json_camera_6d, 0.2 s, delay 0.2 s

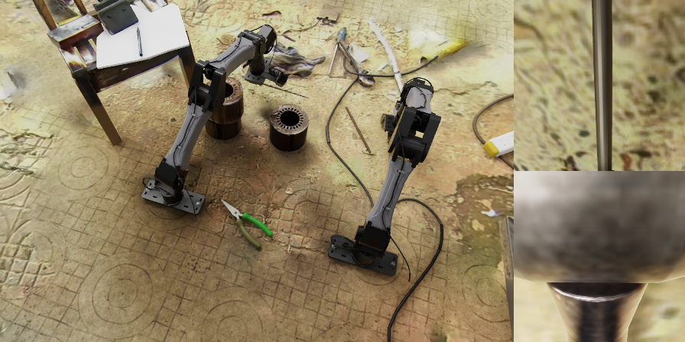R 484 -111 1375, -1 51 86, 98 19 -10, 25. L 11 -340 1466, 11 30 95, -37 89 -24, 7. Camera 1135, 0 -52 -86
{"right": {"position": [0.484, -0.111, 1.375], "rotation": [0.211, -0.837, 0.505, 0.977, 0.187, -0.098], "gripper": 0.025}, "left": {"position": [0.011, -0.340, 1.466], "rotation": [0.922, 0.328, -0.208, -0.373, 0.895, -0.245], "gripper": 0.007}}

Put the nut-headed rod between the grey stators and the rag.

{"right": {"position": [0.484, -0.104, 1.376], "rotation": [0.221, -0.826, 0.518, 0.975, 0.188, -0.115], "gripper": 0.000}, "left": {"position": [0.003, -0.319, 1.494], "rotation": [0.916, 0.344, -0.208, -0.392, 0.878, -0.274], "gripper": 0.000}}
